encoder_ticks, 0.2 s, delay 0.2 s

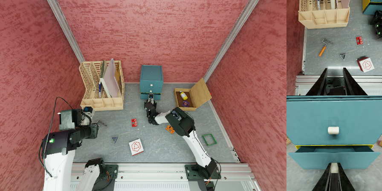R joints 40 143 81 48 42 10, 527 -12 37, 98 -5 -17, -5 -100 1, 14. L joints 10 47 65 -78 5 9, 177 322 234, 51 0 -86, 0 -100 0, 40. Camera -47 59 799, 63 -1 -78, 0 -100 1
2501,3678,2974,2597,2527,2158,14,2164,2578,2792,1159,2109,2146,40

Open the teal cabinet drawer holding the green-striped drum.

2559,3609,2826,2669,2601,2191,7,2164,2578,2792,1159,2109,2146,40
